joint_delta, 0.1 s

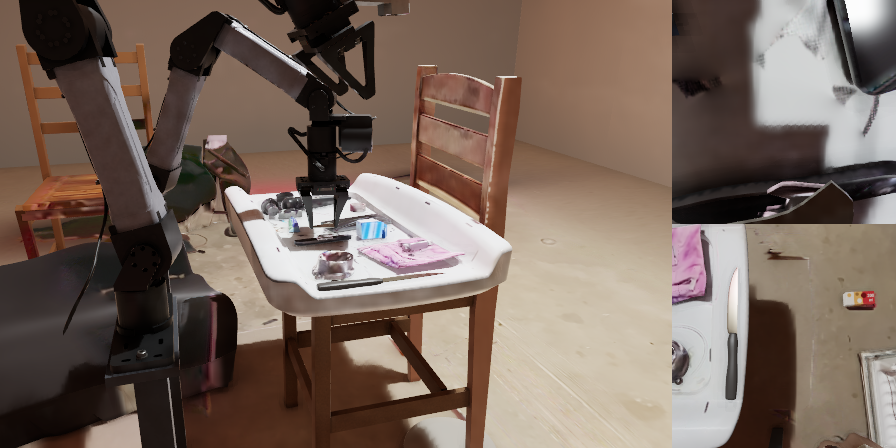R joints -12 76 100 -85 -5 -11, 272 -269 323, 48 0 -88, 0 -100 0, 92. L joints -21 112 79 -57 1 -104, 333 101 44, 0 -1 -100, 99 -14 0, 47. Camera 56 -914 345, 27 92 -28, 96 -29 -1

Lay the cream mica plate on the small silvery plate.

L498504498505499499496
